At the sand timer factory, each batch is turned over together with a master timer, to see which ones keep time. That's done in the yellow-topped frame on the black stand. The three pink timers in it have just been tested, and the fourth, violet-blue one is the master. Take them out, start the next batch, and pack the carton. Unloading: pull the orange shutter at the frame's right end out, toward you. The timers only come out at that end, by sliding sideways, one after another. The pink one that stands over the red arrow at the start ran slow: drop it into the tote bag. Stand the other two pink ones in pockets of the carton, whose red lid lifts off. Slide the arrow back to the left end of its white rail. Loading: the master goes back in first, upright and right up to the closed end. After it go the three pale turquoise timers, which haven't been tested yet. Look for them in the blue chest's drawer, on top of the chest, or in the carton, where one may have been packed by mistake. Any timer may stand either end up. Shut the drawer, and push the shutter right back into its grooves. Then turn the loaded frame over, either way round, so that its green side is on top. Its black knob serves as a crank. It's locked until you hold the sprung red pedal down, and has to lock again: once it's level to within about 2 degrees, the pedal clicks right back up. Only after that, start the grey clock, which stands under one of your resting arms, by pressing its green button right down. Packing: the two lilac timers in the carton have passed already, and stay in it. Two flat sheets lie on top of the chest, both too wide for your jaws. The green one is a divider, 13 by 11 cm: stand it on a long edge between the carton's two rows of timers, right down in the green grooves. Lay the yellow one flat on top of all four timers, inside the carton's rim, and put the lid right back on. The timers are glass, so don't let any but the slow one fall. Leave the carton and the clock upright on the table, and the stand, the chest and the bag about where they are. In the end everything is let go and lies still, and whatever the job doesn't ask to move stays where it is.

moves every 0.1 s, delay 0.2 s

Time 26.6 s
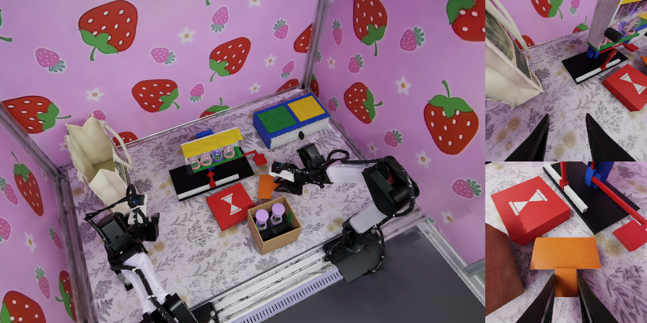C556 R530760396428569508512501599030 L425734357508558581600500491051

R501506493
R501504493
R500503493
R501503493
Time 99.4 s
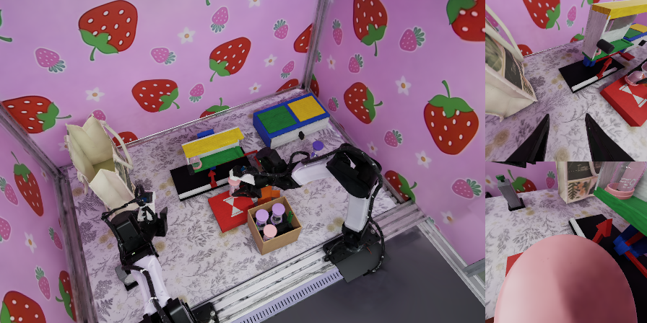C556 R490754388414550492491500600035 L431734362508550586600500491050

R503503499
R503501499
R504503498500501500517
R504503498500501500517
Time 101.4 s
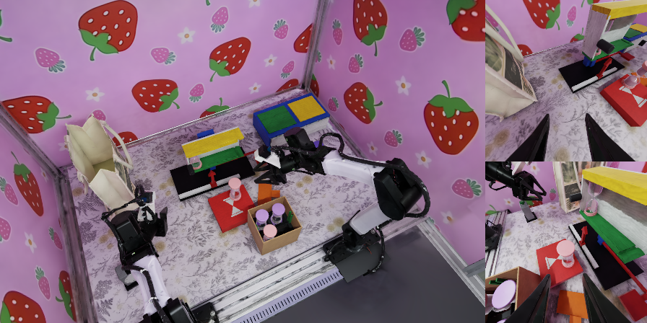C556 R510727390412546492495509599043 L431734362508550586600500491050

R468449507496523508500
R457471505499524508500
R454485509502526508500
R467493515502523507500
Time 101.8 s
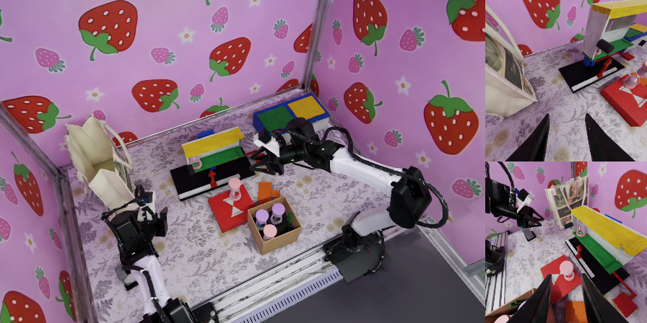C556 R504710389408540503509513599041 L431734362508550586600500491050

R469505519502523505500
R469512520503522504500
R469512517503520504500
R467516515504518503500
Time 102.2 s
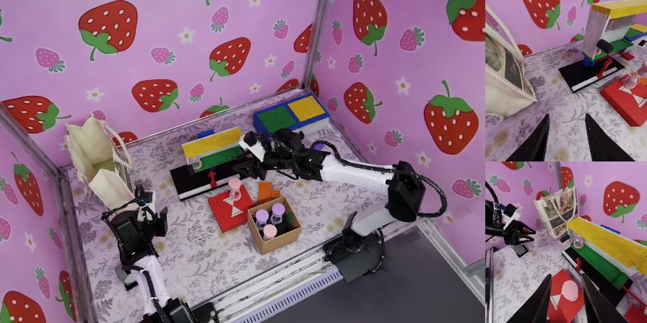C556 R493710390408535520526513596041 L431734362508550586600500491050

R468516518505519503500
R466516520506519502500
R465514521506517501500
R467505521507515502500
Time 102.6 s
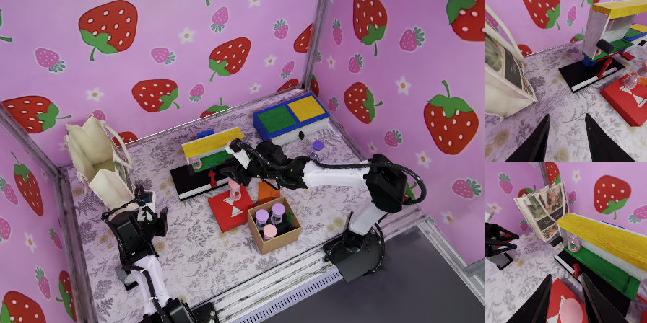C556 R482719392413536533539511591041 L431734362508550586600500491050

R471499520507512503500
R476498517506510503500
R481498513505508503500
R483497511504507502500
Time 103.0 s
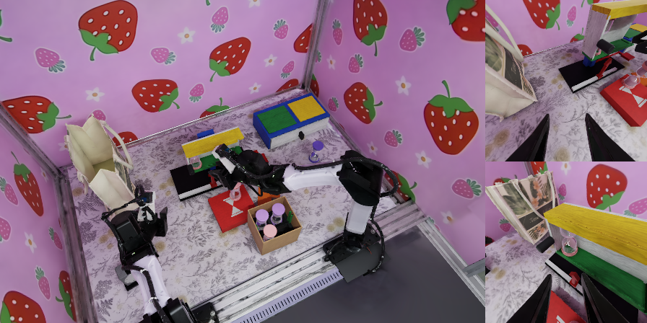C556 R473727396419538544550506587041 L431734362508550586600500491050

R484495509504506502500
R484494509503505502500
R486495508503504502500
R488497507503504502500
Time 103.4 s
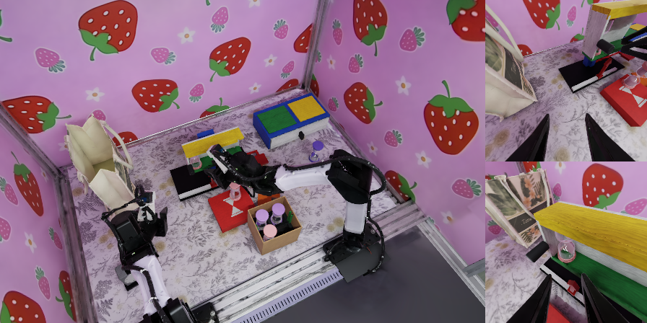C556 R469729399421537549554503584041 L431734362508550586600500491050

R488498507503504501500
R488498506503504501500
R488496505503503501500
R491495503502503502500
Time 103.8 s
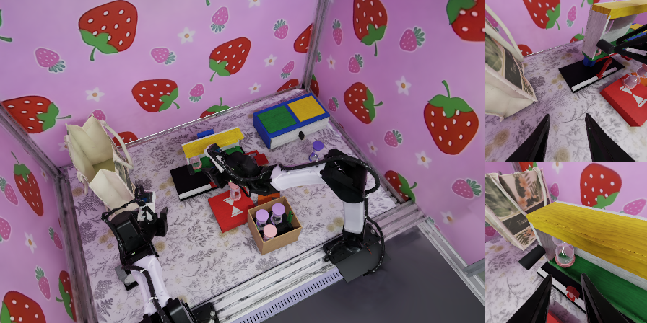C556 R467730401423536552556502583041 L431734362508550586600500491050

R492494502502502502500
R493494501502502502500
R493494501
R493494501
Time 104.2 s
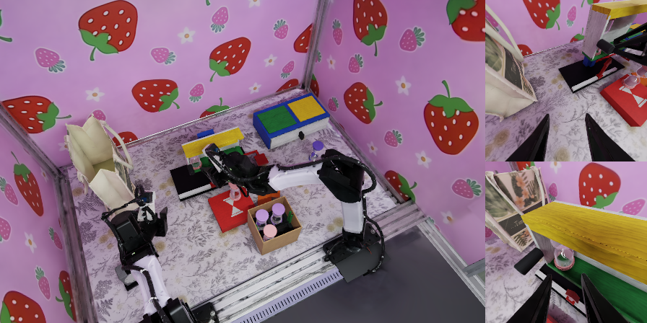C556 R466731402423536553557502582041 L431734362508550586600500491050

R493494501
R494495501
R497497501
hold
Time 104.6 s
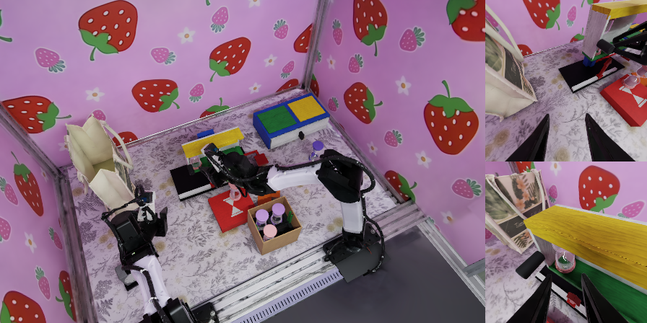C556 R465730402423535554558502581041 L431734362508550586600500491050

hold
hold
hold
R491504505
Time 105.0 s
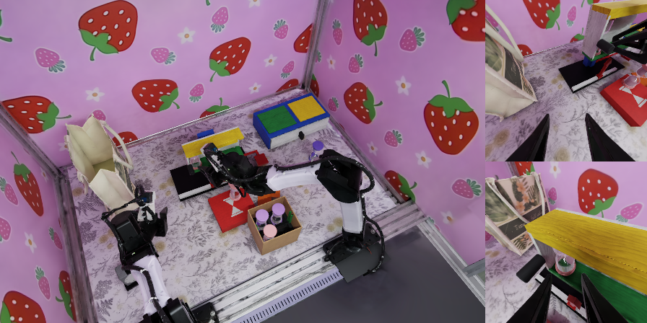C556 R465729402424534555559501581041 L431734362508550586600500491050

R482507510500499499500
R477510515
R479513517
R488510511
R493502505
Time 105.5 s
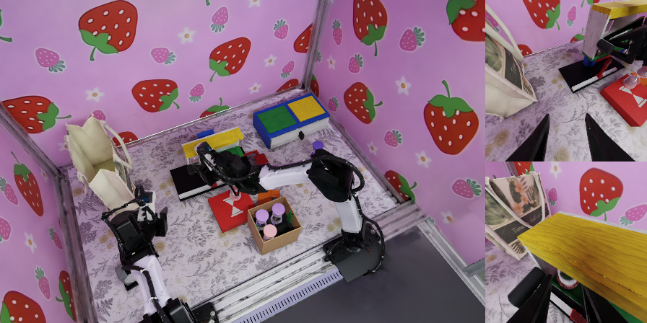C556 R459731405424534556559501580041 L431734362508550586600500491050

R498498500
hold
R500499500500498500492
R500499499500498500492
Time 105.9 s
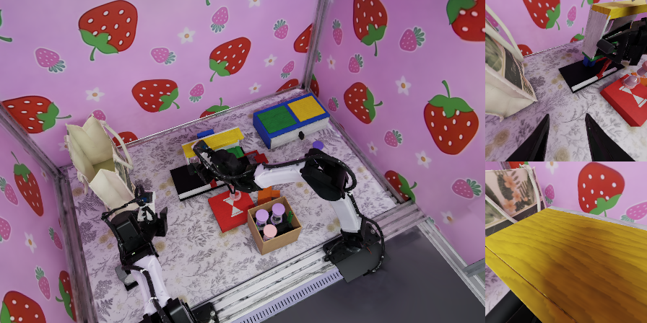C556 R457733408425534556560501580041 L431734362508550586600500491050

R500499499500498500485
R500499499500499500487
R500499499500499500492
R500499499500499500492
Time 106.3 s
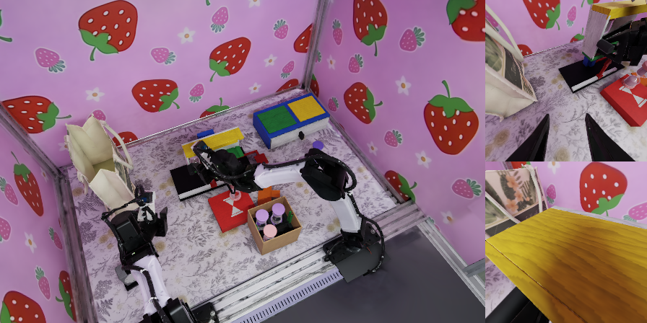C556 R456733407424534555559501581035 L431734362508550586600500491050

R508499504500501500492
R516499509500504500490
R522500512500512500490
R528501515500520499490
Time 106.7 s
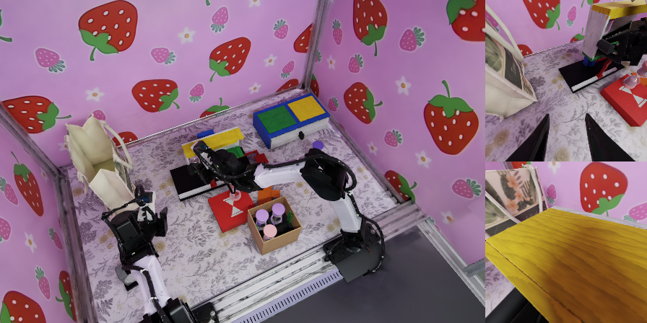C556 R456733407424534555559501581035 L431734362508550586600500491050

R531502516499527499490
R534503516499532499490
R535503516499534498490
R535503515499534498490
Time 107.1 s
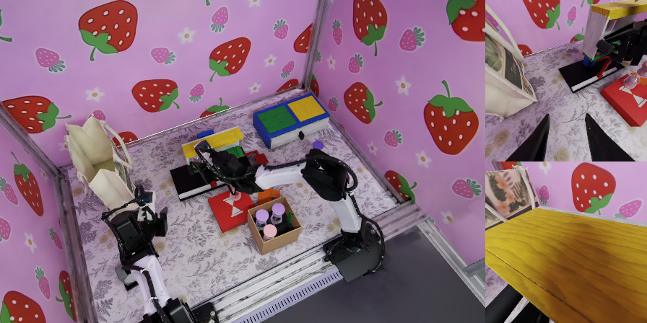C556 R459733409429533562567502575035 L431734362508550586600500491050

R529502513499529497490
R523501511500524498490
R515500507500516499514
R509501505501510500508
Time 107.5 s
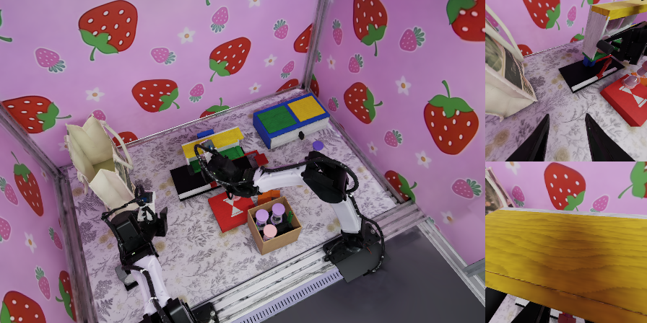C556 R465733411446535577582502557035 L431734362508550586600500491050

R518508509496511497505
R529517513491513493500
R536515518489514492500
R541509521490513493500
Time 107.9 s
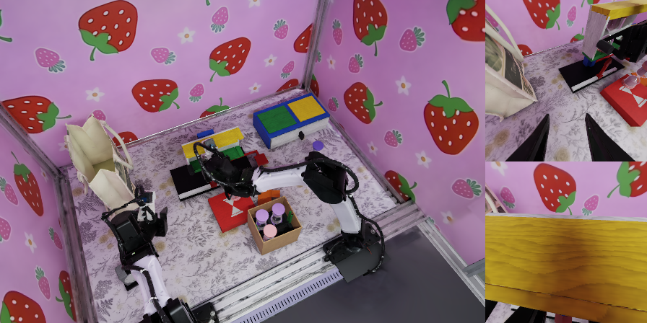C556 R467733412452536580586502550043 L431734362508550586600500491050

R544502523492510494500
R547499521493507495500
R547499517495505495500
R545500513495505496500
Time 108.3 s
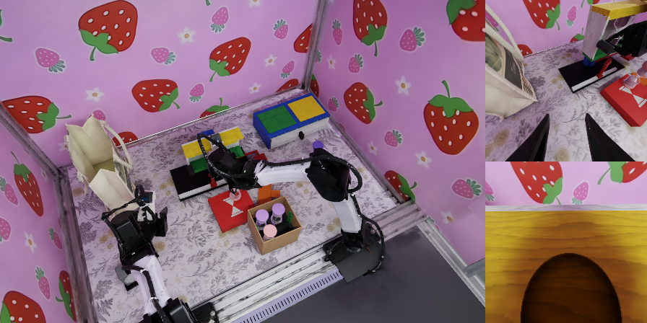C556 R475734417460545580590503544043 L431734362508550586600500491050

R532500508497504497500
R522501504499504497500
R515502500499503497500
R513502499500503497500
